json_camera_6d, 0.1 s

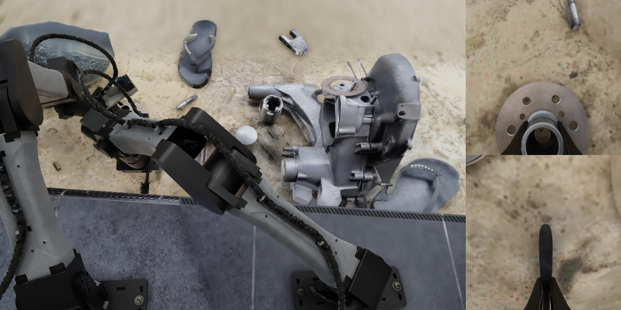R -225 28 802, -3 26 97, 100 -1 3, 10. L -301 -118 858, 46 2 89, 54 79 -30, 30. Camera 775, 3 -41 -91
{"right": {"position": [-0.225, 0.028, 0.802], "rotation": [-0.014, -0.966, 0.259, 1.000, -0.007, 0.028], "gripper": 0.010}, "left": {"position": [-0.301, -0.118, 0.858], "rotation": [0.705, -0.614, -0.354, 0.538, 0.789, -0.296], "gripper": 0.030}}

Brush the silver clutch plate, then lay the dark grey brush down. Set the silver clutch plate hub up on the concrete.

{"right": {"position": [-0.239, 0.029, 0.803], "rotation": [-0.010, -0.971, 0.241, 0.999, -0.002, 0.035], "gripper": 0.000}, "left": {"position": [-0.296, -0.110, 0.859], "rotation": [0.673, -0.639, -0.373, 0.533, 0.768, -0.355], "gripper": 0.000}}
